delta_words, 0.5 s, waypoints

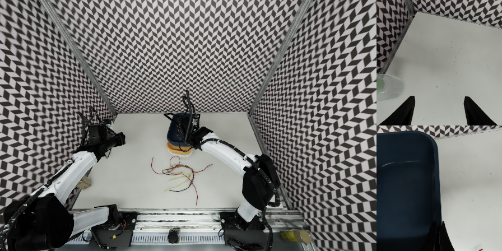R 35 604 433, 11 72 68, 99 1 -16, 3. L -412 617 417, -14 69 72, 97 -4 23, 64. Camera 796, -1 77 63, 100 1 0

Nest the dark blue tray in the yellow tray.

R left 15 down 8 near 7 tipaway 5 cw 3 tipleft 2 close 3 L left 82 up 8 near 18 tipaway 6 ccw 9 tipleft 4 open 10
